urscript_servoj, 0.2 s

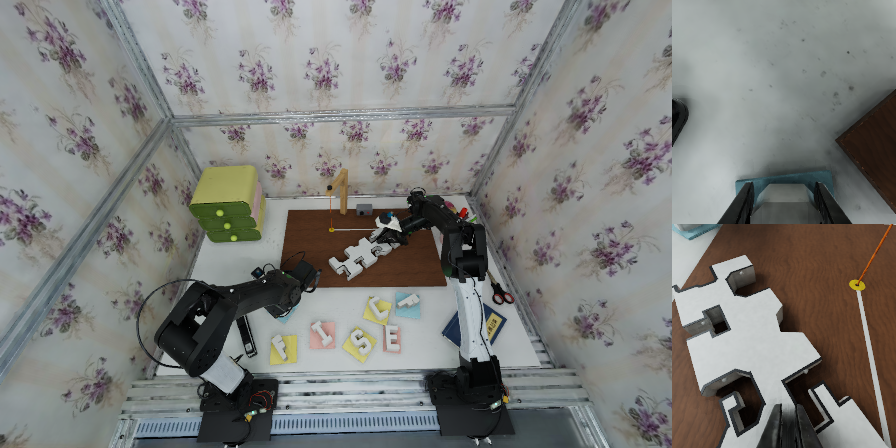R joints 5 146 122 -65 -55 -91, 474 -125 54, -6 81 -58, 100 9 2, 7. L joints -33 92 45 -39 -33 -83, 263 239 31, 35 42 -84, 77 -64 1, 41. Camera -124 35 866, 64 0 -77, -2 -100 -2
servoj([0.0791, 2.5547, 2.1282, -1.1424, -0.9550, -1.5805]) # right
rq_move(235) # right
servoj([-0.5838, 1.6096, 0.7910, -0.6853, -0.5803, -1.4521]) # left
rq_move(146) # left

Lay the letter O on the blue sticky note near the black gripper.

servoj([0.0768, 2.5593, 2.1384, -1.1662, -0.9479, -1.5812]) # right
servoj([-0.5825, 1.6077, 0.7893, -0.6836, -0.5803, -1.4534]) # left
rq_move(154) # left
